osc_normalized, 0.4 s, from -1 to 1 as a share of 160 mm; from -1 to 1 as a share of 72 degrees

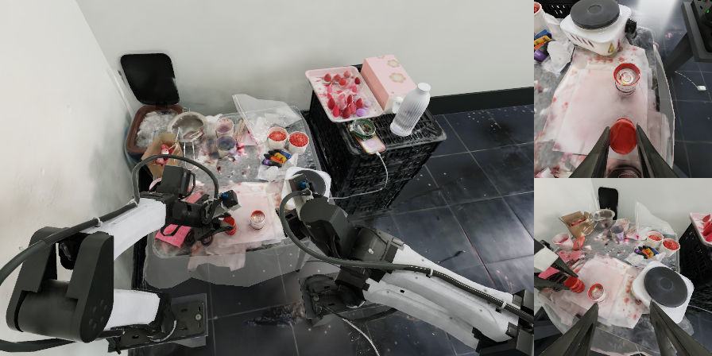R 196 -110 142, 80 30 -51, 35 -94 0, 63. L 216 50 58, 7 -70 -71, -100 -9 0, 31. Camera -123 -2 775, 54 -8 -84, -15 -99 0

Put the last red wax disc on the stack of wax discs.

[0.000, 0.000, 0.000, 0.000, 0.000, 0.000, -0.35, 0.001, 0.003, -0.001, 0.000, 0.000, 0.000, 0.46]
